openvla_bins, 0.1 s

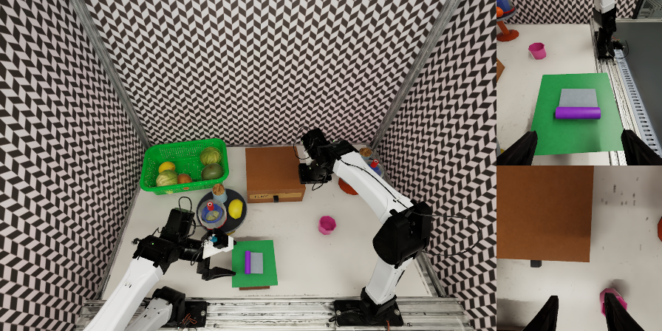R 217 50 856, -4 34 94, 100 -5 6, 44. L -50 266 688, 88 30 37, 0 77 -64, 81. Camera 892, -2 -63 -77

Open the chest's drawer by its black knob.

109 135 132 125 128 127 121 128 128 128 128 128 128 220
